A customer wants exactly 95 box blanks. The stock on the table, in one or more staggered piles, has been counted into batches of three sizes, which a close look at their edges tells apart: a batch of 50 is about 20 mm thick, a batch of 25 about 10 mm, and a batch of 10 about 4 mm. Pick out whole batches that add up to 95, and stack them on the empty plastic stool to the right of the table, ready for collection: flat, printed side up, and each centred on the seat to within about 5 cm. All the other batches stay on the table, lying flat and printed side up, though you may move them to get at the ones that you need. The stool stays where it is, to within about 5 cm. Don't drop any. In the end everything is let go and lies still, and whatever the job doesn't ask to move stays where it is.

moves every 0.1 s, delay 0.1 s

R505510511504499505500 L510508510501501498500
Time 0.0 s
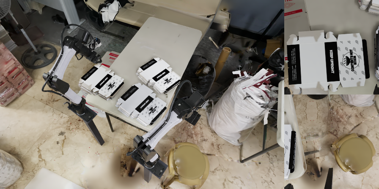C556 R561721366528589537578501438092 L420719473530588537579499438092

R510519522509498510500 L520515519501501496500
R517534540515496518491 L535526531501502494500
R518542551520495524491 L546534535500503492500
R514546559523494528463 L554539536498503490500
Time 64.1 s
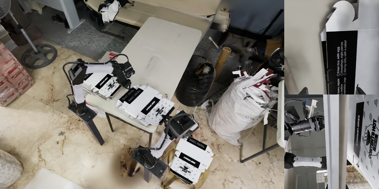C556 R532768387431511571507599491010 L469777453523597504573486433051

R506494506503506503490
R504492505503505504490
R504492505503505504490
R506494506504505502490
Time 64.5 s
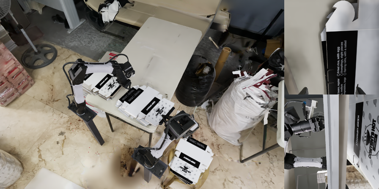C556 R532768387431511571506599490010 L469777453523597504573486433051

R506495507504505502490
R506495507504506502490
R518494500503511502490
R529492494502516502490
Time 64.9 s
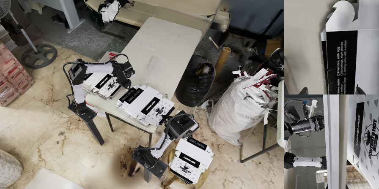C556 R532768387431511571507599491011 L469777453523597504573486433051

R544489482501524502490
R551485473501528502490
R551481466501530502490
R549482462501530500490
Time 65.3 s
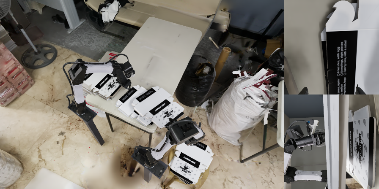C556 R546768380449513585505599488011 L469777453523597504573486433051

R543484458500529500490
R539484455500528501490
R533486452499528502490
R529487450499527501490
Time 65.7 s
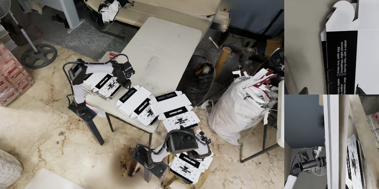C556 R562765365481514597502599486011 L469777453523597504573486433051

R523487449498526501490
R520488448498526501490
R513490447498526501490
R509491446498526502490
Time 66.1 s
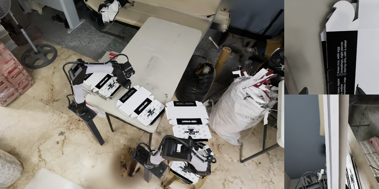C556 R571762346513517598497599483011 L469777453523597504573486433051

R505505446498526501490
R502517447499526501490
R498541455500522501490
R496559462502518502490
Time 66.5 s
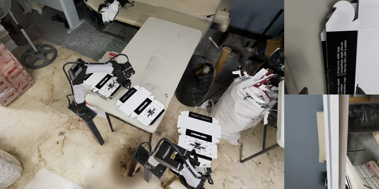C556 R574765326543520588493598481011 L469777453523597504573486433051

R494571475504513504490
R492573484504510503490
R492568492504507502490
R493565495506506501490
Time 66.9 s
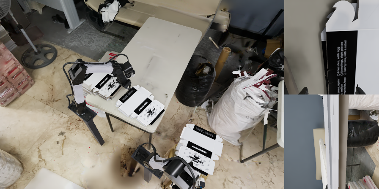C556 R574789316556521580490598482011 L469777453523597504573486433051

R495561497506505500490
R498559496504504498490
R501553494502504496490
R500549496502504496490
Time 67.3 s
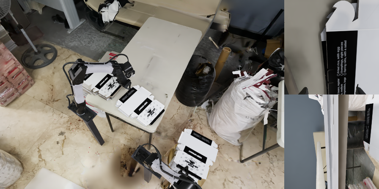C556 R572812314558518579487598487011 L469777453523597504573486433051

R499542499502504497490
R497537501502503498490
R496529502503502500490
R496524503503502500490
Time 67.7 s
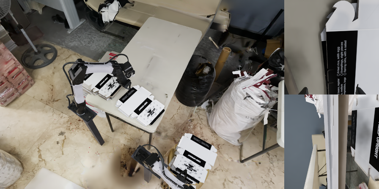C556 R573827312561517578490599487011 L469777453523597504573486433051

R496513504503502500490
R495505506503502501490
R495500506503502501490
R496500505503502501490
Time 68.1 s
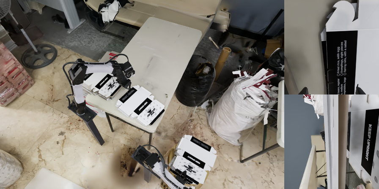C556 R573832311562516577491599486011 L469777453523597504573486433051

R495499506503501502490
R495500506503501502490
R495500506503501502490
R495499506503501502490
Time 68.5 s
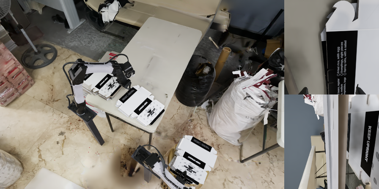C556 R573832311562516577492599486011 L469777453523597504573486433051

R496499505503501502490
R498499503
hold
hold
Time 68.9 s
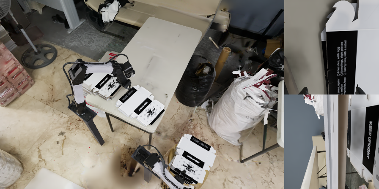C556 R572832313562515577490599488011 L469777453523597504573486433051

hold
R501507500
R501515500
R501521499
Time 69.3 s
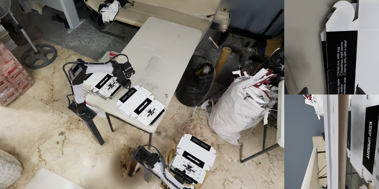C556 R571833313563515576490599489011 L469777453523597504573486433051

R502524497
R504520495
R504517495497499498490
R503516495494499501514
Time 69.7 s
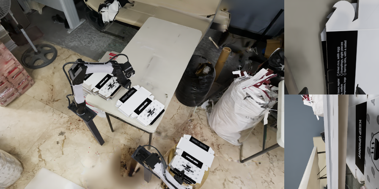C556 R571839314563514576488599491011 L469777453523597504573486433051

R503516496492499503512
R501515498489498512524
R498517501485495521515
R499519500480495529521
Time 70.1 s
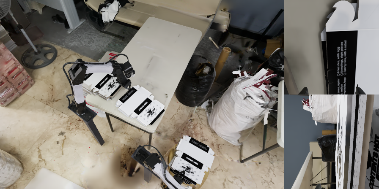C556 R572842313568516571494598484034 L469777453523597504573486433051

R500525499477495534514
R498529498476497537514
R496532493474500536508
R492531481476501528500
